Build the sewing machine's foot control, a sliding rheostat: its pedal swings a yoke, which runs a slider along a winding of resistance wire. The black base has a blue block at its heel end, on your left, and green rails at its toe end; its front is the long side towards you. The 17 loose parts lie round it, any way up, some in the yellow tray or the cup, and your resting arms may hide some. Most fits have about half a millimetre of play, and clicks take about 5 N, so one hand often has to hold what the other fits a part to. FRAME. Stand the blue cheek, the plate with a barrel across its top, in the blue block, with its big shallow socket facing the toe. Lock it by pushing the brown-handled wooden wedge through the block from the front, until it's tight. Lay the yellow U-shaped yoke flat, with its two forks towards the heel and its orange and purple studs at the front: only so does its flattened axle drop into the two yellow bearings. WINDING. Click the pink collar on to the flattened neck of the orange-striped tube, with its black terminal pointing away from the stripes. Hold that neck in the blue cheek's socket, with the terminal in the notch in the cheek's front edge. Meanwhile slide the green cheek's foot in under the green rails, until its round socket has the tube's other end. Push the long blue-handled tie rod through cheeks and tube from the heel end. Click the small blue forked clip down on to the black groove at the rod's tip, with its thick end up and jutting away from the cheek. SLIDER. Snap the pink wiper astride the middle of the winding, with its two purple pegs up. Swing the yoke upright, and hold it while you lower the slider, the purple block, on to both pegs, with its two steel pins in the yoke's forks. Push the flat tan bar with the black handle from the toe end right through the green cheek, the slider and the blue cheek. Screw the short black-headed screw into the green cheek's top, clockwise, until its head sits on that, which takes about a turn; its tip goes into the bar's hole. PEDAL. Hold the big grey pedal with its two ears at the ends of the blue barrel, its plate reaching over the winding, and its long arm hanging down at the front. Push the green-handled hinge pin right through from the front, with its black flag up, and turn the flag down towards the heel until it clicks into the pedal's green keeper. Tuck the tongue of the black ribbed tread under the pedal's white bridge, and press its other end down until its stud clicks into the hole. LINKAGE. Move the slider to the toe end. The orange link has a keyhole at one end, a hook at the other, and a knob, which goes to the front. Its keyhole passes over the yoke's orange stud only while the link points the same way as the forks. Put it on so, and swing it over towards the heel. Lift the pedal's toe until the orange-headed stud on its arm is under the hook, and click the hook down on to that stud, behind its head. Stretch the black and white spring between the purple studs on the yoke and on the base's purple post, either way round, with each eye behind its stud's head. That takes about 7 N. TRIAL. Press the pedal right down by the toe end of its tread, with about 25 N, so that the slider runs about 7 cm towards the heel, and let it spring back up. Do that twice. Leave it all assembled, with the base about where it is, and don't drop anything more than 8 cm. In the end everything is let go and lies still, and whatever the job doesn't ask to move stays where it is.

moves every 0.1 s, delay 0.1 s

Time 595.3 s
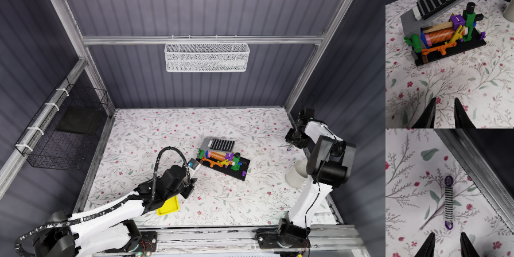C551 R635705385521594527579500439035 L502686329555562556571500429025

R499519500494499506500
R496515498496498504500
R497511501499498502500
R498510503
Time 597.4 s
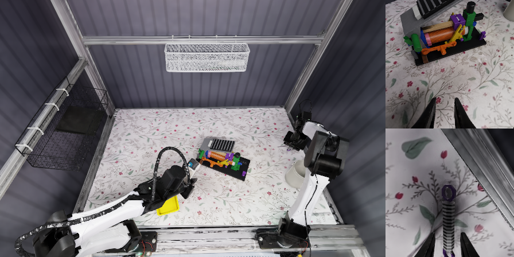C551 R637716387516597521579500439035 L502686329555562556571500429024

hold
R500500499500500500466
R500500499500500499466
R500500499500500500487
R500500499500500500489
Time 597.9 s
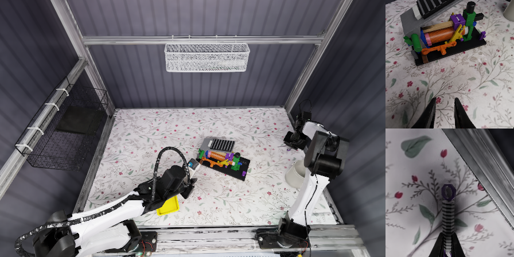C551 R637716387516597520579500439013 L502686329555562556571500429024

R500500500500500500489
R500500500500500500489
R495491495499500500490
R489482491497500501490
R488472492498500500490
R489461494501500500490
R491463500503500499490
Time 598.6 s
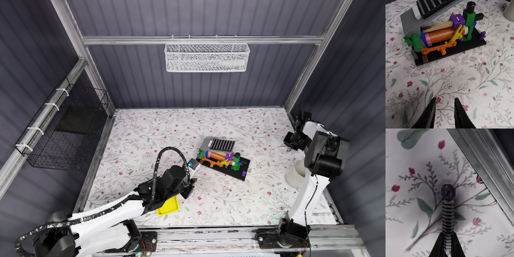C551 R635715384514598517579499439013 L502686329555562556571500429024

R495468505505501498490
R498476506505501498490
R498482504503501499490
R499483504503501499490
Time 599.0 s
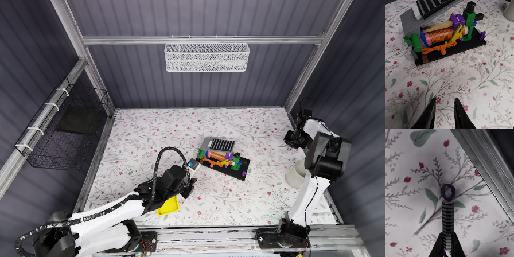C551 R634711384514598517580499440013 L502686329555562556571500429024

R499483505504501499490
R499484505504501498490
R500487504503501498490
R500493503
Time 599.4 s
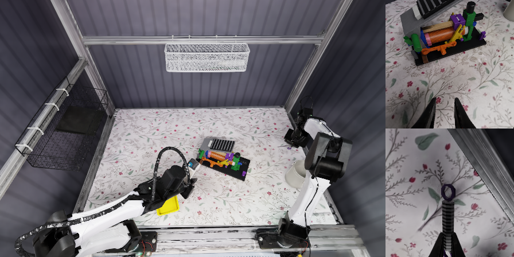C551 R633708384514597519579500439013 L502686329555562556571500429024

R502499501
R502502499
R502503499
R501503499
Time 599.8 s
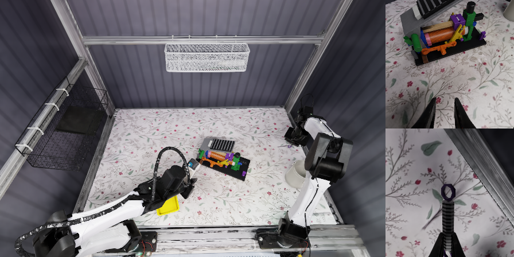C551 R633706385516597520579500439013 L502686329555562556571500429024

R501502499
R500502499
R500502499
R500502500
R500502500
R500502500
R489495497504494496490
R479487495508488491490
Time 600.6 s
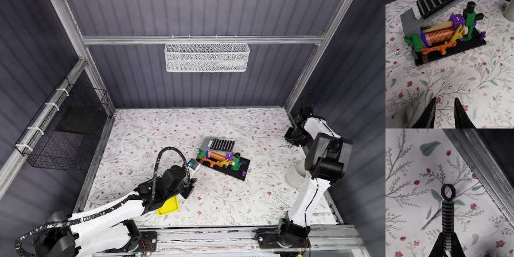C551 R633706385516597520579500439013 L502686329555562556571500429024

R468481489510484488490
R464472492512482487490
R470472496513484487490
R472477493511485488490
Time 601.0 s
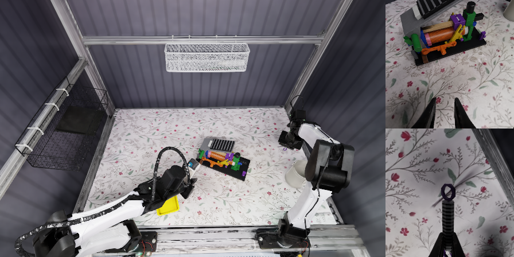C551 R622702380521593529587496451013 L502686329555562556571500429024

R472482489510486488490
R473486488508487489490
R472486487508486489490
R472486485507485489490
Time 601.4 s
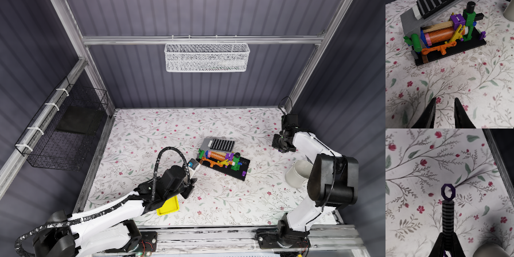C551 R612696375525588540593490464013 L502686329555562556571500429024

R476489485506487490490
R476491482505485489490
R475494480504484488490
R480497483502487489490
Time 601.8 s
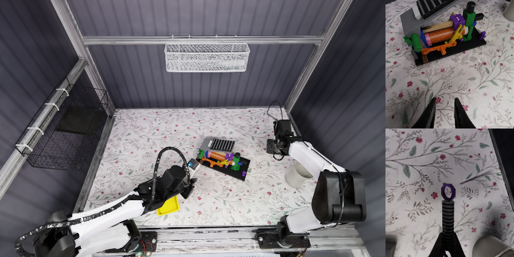C551 R602693369526584548596483478013 L502686329555562556571500429024

R478498481502486488490
R478499478502485487490
R483501480501488489490
R482500479502487489490
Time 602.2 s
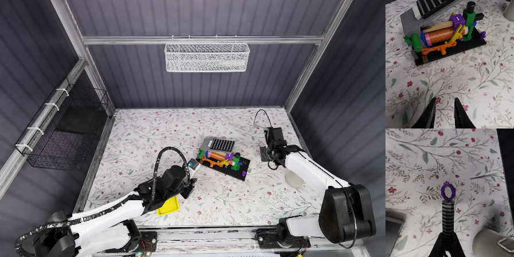C551 R593692361526581553596473494013 L502686329555562556571500429024

R481500478503486488490
R486503480502489489490
R483502479503487489490
R482501477504487488490
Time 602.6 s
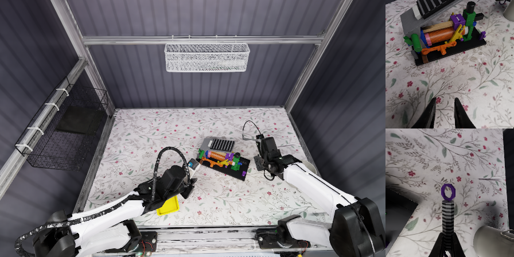C551 R586691355525577558593464508013 L502686329555562556571500429024

R486503480503490490490
R483501479504488489490
R482501477505488488490
R488503480504490490490
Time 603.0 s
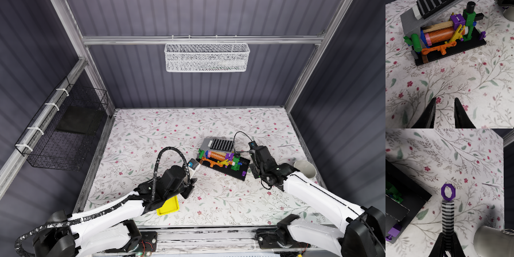C551 R578691348523573565588456519013 L502686329555562556571500429024

R485503478505489490490
R484502478507489489490
R487503481505491490490
R484504483506490491490
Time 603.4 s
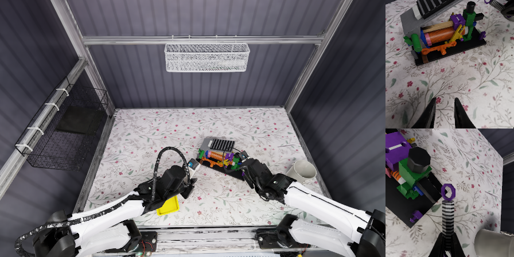C551 R569690341517567572579447532013 L502686329555562556571500429024

R481505485508490492490
R482506486507490493490
R478510492506489493490
R474512498506489493490
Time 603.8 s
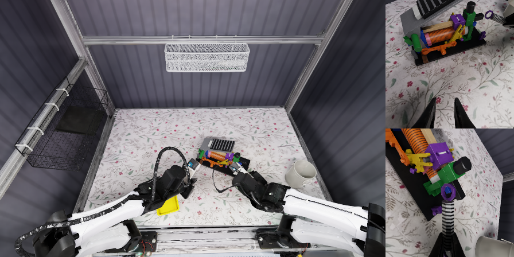C551 R562692335510563577569440540013 L502686329555562556571500429024

R474514500505489492490
R472520505503488491490
R476521511503490492490
R478523513502491492490
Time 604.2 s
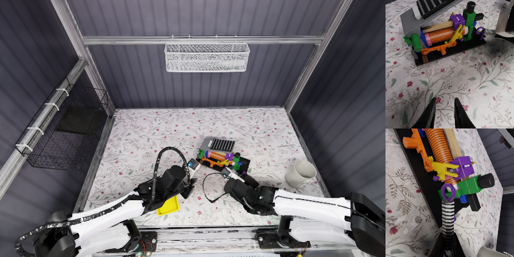C551 R554697335506561579558433547013 L502686329555562556571500429024

R480520511502491493490
R486511508502494497490
R495510508501497498490
R502509508
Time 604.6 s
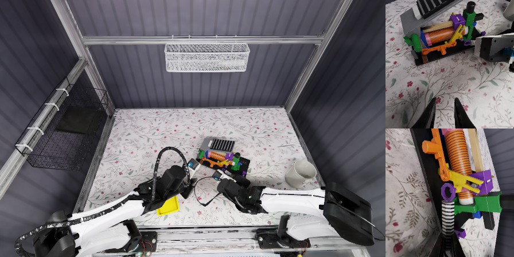C551 R548702338505560580549429551013 L502686329555562556571500429024

R506513507499500498490
R508514505
R506514504498499498490
R506513503
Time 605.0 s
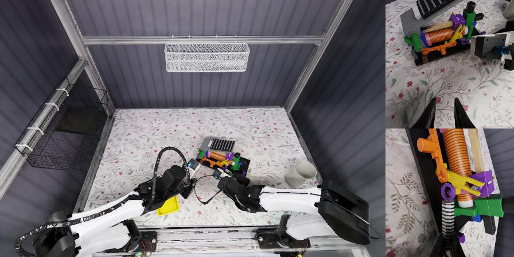C551 R550703340506560580548428550013 L502686329555562556571500429024

R506513503498500498490
R506513503
R504511502
R503509501
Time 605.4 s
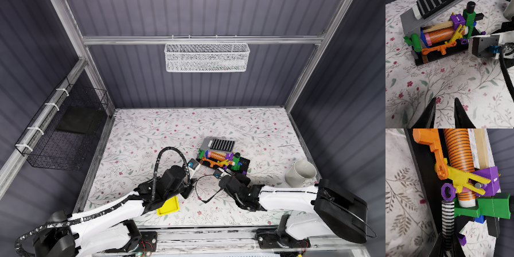C551 R551705341508561579547428550013 L502686329555562556571500429024

R501508499
R502508499
R502508498
R502508498
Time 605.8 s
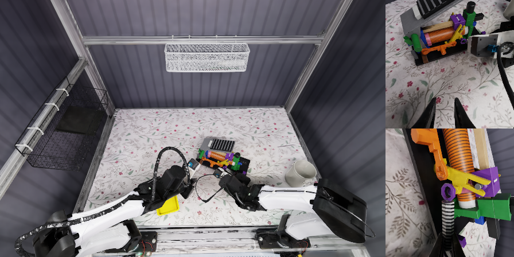C551 R551706342508560579548428550013 L502686329555562556571500429024

R502507499
R501504500
hold
hold
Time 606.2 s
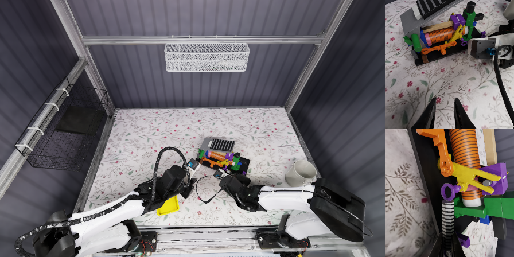C551 R552708341508561579547428551013 L502686329555562556571500429024

hold
hold
hold
R503500503501500499490
R504500505503500498490
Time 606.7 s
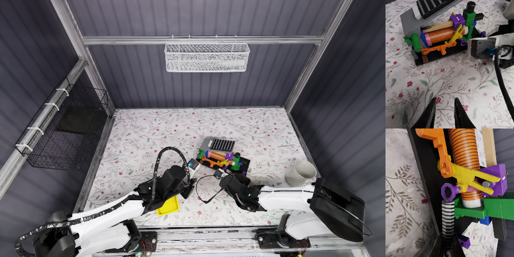C551 R552707341507561579547428551013 L502686329555562556571500429024

R503500505503499499490
R501499504503499499490
R500497503
R499496505
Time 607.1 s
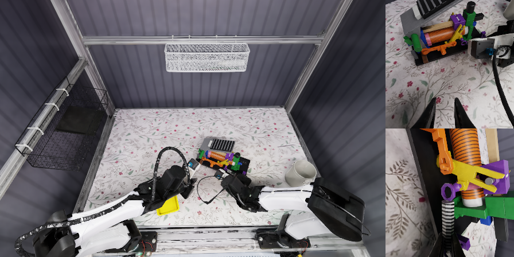C551 R553708342507560580545427551013 L502686329555562556571500429024

R499497506
R501497506
R501497507
R501497507
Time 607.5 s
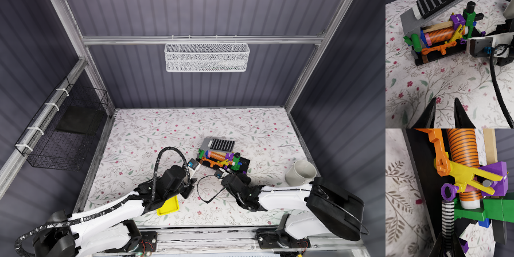C551 R553708343508559580545426550013 L502686329555562556571500429024

R502497507
R502498505
R500498502
hold
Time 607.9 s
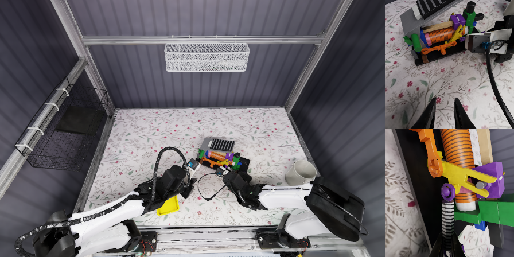C551 R554708345508559580546426549013 L502686329555562556571500429024

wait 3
R502501498499500499490
R505502496498501497490
R505502496498501497490
R507503496498501497490
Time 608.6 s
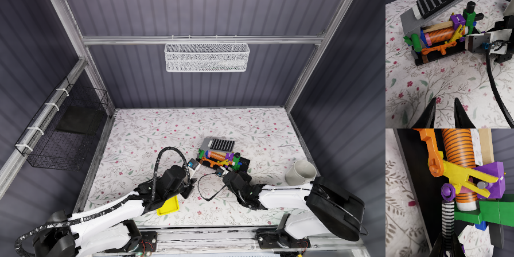C551 R554708345509559580545426550013 L502686329555562556571500429024

R509503497498501496490
R510503496498501496490
R511504495498501496490
R514505494497501495490
R514506494497501495490
R514506494497501494490
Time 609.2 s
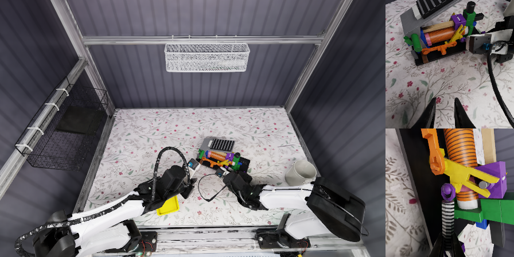C551 R555708344508560580544426551013 L502686329555562556571500429024

R514506494497502494490
R514507494497502494490
R514506494497502494490
R514506494497502494490
R513506494497502494490
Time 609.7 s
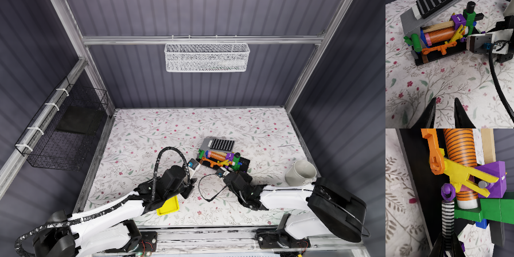C551 R555708344508560580545426551013 L502686329555562556571500429024

R512506495498502494490
R511506496498502495490
R511506496498501495490
R511506496498501495490
R510506496498501495490
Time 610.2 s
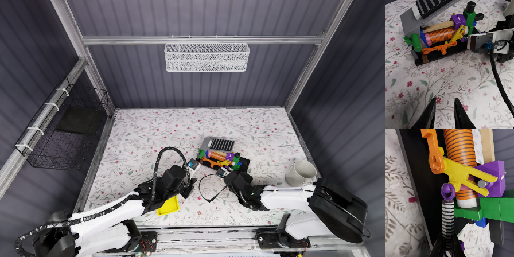C551 R555708344508560580545426551013 L502686329555562556571500429024

R508505497498501495490
R508505497498501495490
R508505497498501495490
R508505497498501495490
R508505497498501495490
R508505497498501495490
R508505497498501495490
R507505497498501496490
R507505497498501496490
R507505497498501496490
R507505497498501496490
R510505496497501494490
R513506495497501492490
R513506495497502492490
R514506495497502492490
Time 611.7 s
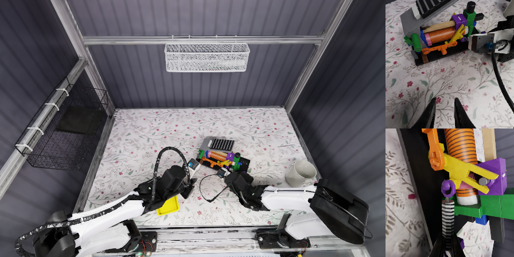C551 R556708344509560580544426551013 L502686329555562556571500429024

R515506495496502491490
R514506495496502491490
R513506495497502492490
R513506496497502492490
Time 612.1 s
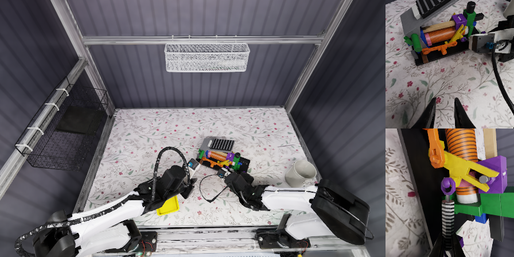C551 R556708343509560579543426551013 L502686329555562556571500429024

R513507496497502493490
R513507496497502493490
R513506496497502493490
R513506496497502493490
R513507496497502493490
R512507496498502493490
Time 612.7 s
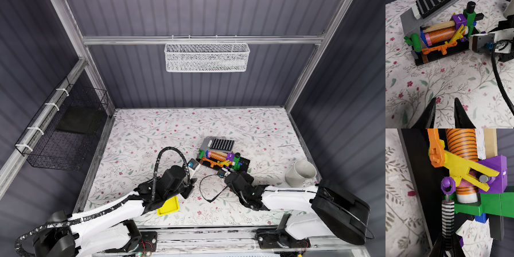C551 R557708343510561579543426552013 L502686329555562556571500429024

R512507496498502493490
R512507496498502493490
R512507496498502493490
R512507496497502493490
R512506496498502493490
R512507496498502493490
R509506499499497494490
R507505502500494495490
R506505502500493495490
R506504503499493496490
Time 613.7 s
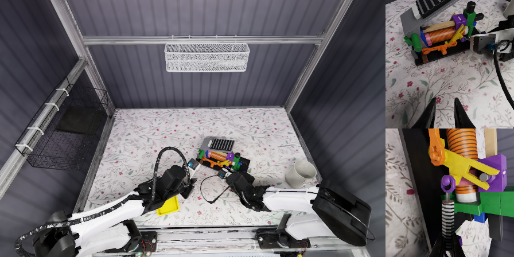C551 R557708344508559580540425552013 L502686329555562556571500429024

R506504504500492496490
R509505503500493495490
R512505503500495494490
R513504502500497493490
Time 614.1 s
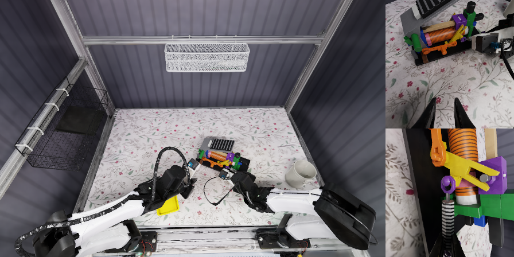C551 R558708345502559581538425554013 L502686329555562556571500429024

R512504501499499494490
R511505500499500494490
R509505499499501495490
R509505499499502495490
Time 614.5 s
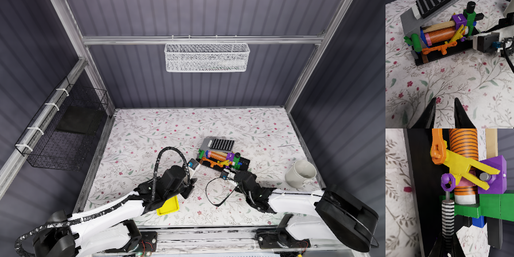C551 R558708345500559581535424555013 L502686329555562556571500429024

R509505499499502495490
R509505499499502495490
R509505499499502495490
R509505499499502495490
R509505499499502495490
R509505499499502495490
R509505499499502495490
R509505499499502495490
R509505499499502495490
R509505499499502495490
R509505499499502495490
R509505499499502495490
R509505499499502495490
R506504499499501497490
R503503499
R500502500500500498490
R498501500500500499490
R495500501500500500490
R495499501
R495499501
R496500500
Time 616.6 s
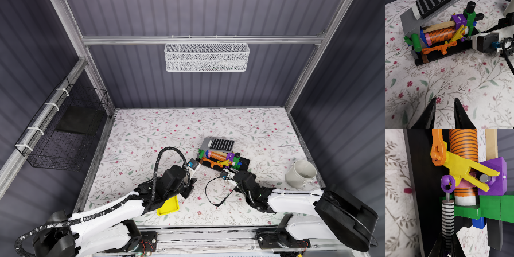C551 R558708346500559581535424555013 L502686329555562556571500429024

R496500500
R496500500
R497500501
R497500500
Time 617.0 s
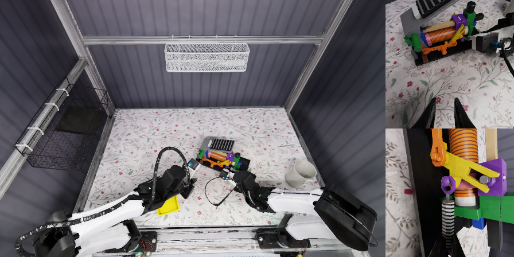C551 R558708346500559581535424555013 L502686329555562556571500429024

hold
hold
hold
hold
